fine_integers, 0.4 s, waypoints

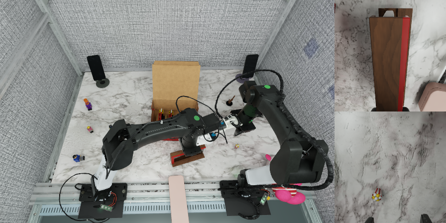R 217 -270 145, -5 16 -99, 97 25 -1, 39. L 141 -65 107, -4 -3 -100, -97 -26 4, 18. Camera -144 30 856, 55 -1 -84, -2 -100 0
21690,-27002,14455,-18346,-23769,-1421,3907,14139,-6460,10706,24575,-18879,-220,1836

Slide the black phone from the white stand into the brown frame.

21668,-27002,14456,-18343,-23762,-1412,4000,14819,-5771,8185,24978,-19370,-342,0
